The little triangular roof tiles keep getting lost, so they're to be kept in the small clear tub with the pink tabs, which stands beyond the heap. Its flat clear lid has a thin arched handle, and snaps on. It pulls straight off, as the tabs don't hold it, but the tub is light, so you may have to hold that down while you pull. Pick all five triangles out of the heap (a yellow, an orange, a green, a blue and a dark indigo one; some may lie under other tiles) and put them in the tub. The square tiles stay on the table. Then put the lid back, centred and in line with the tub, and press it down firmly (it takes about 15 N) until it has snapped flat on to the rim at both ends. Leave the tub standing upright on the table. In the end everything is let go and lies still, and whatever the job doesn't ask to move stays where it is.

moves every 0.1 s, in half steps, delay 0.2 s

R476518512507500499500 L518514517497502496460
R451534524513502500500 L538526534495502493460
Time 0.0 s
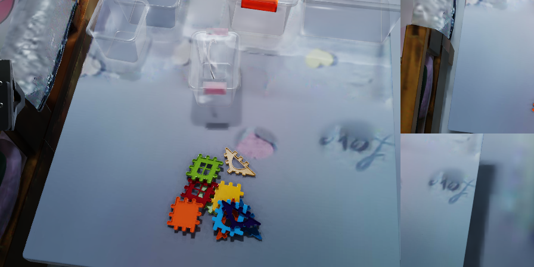C562 R572608314503588548600498499094 L435606319501587549600498500094

R420554539525502500500 L558542556490504488460
R407552555538508500500 L568550573490502485476
R404548569548514499500 L572554582491498484486
R406542582554518501500 L577554584492498482500
R409538590557522503500 L579552585492498482500
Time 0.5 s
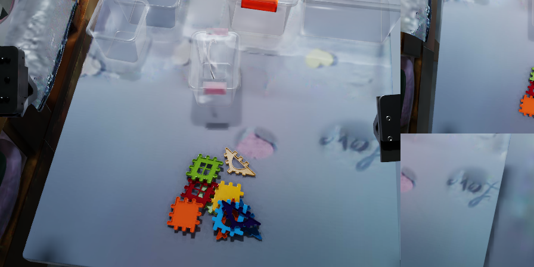C562 R557621316500586551600497505094 L445613327508590542600493495033

R410536592558524506500 L583550587492498480500
R408532591560524507500 L588544590496498478500
R404534594559524509500 L591532592499500477500
R401540592557522508500 L593528593498500474500
R400538589558520511500 L596530592498502474500
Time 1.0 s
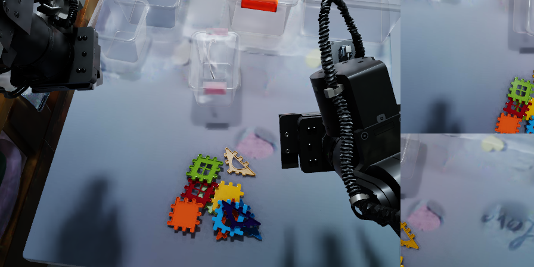C562 R535638326502573568600494504094 L460628341516594531599484495032

R398534588560520511500 L595536589494502474500
R398530584559518513500 L598538584494504474500
R398528581559518513500 L596538583492504473500
R399528575558516515500 L594538575491504475500
R418524568551516516500 L588538565492502477500
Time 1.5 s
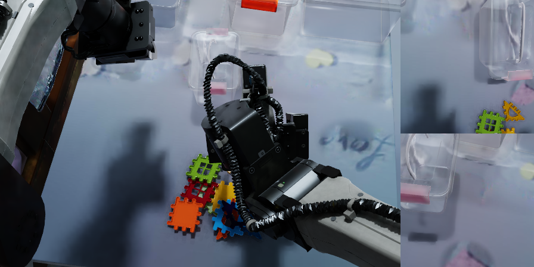C562 R513655339505555583600491500094 L476638359527593525596473494032

R431510565546514516500 L580542550488502480500
R455498562541512517500 L567542531489502483500
R470502556533510515500 L557542521488502484500
R485514544524508511500 L544542507488502489500
R493520539517506507500 L538538509493502492500
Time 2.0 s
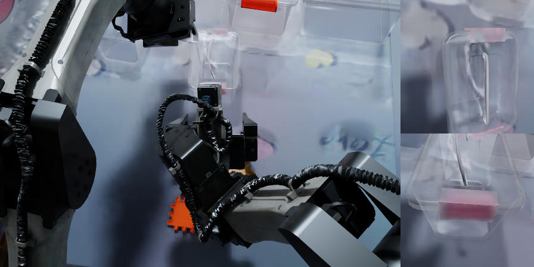C562 R500669348508540591600493495094 L489647372536590523593464493032

R497506530513506505500 L530524503495500493500
R500492525513506505500 L523510503498500492500
R501482519511504506500 L517506502499500493500
R500484516509504505500 L513506500497500494500
R504490514508504502500 L513508500497502494500
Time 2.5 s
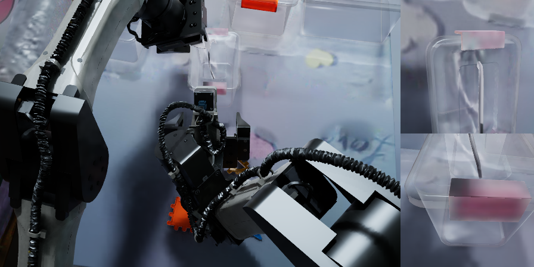C562 R497674352507534594600497494094 L494653374538590519592462494032

R504490514506504501500 L513506498497502494500
R503492511506504501500 L512506499
R503498506 L509506500
L506504501
L504500502
